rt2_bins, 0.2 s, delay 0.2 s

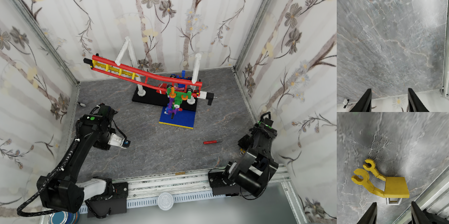R 117 -413 53, -1 -1 -100, -86 -51 1, 43. L 202 274 155, 7 15 -99, -94 33 -1, 48. Camera -129 -4 961, 50 -3 -86, -10 -99 -2

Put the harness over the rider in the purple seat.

0 128 128 126 128 128 128 140 128 128 128 128 128 128 129
